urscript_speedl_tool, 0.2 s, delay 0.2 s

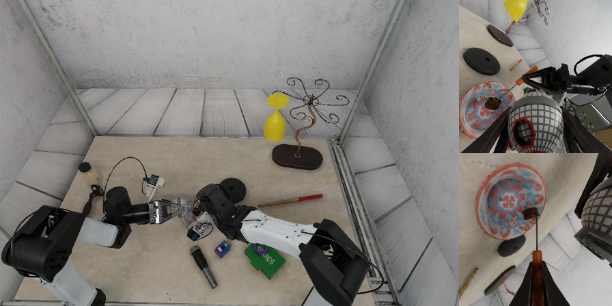R -67 758 451, -31 65 70, -68 -66 32, 13. L -161 739 418, 98 6 17, 15 -82 -55, 64. Camera 895, 0 75 66, 100 1 0

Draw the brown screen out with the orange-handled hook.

speedl(in_tool([0.015, -0.023, 0.024, -0.02, 0.02, 0.00]), a=5) # right
rq_move(255) # right
speedl(in_tool([0.005, 0.007, 0.000, -0.02, 0.01, 0.06]), a=5) # left
rq_move(113) # left
